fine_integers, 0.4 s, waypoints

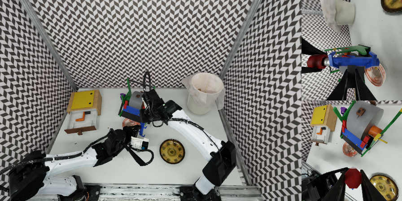R 318 -23 237, 40 41 -82, 35 -89 -28, 31. L 287 18 172, 80 -49 -34, -29 18 -94, 16. Camera -103 -68 887, 63 2 -78, 1 -100 -1
31809,-2268,23709,-26591,-3966,-6803,3052,28687,1775,17183,-10758,19182,-13471,1581

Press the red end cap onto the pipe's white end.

31083,-2058,21848,-26930,-4158,-6071,0,28905,1556,18531,-10746,18681,-13967,0
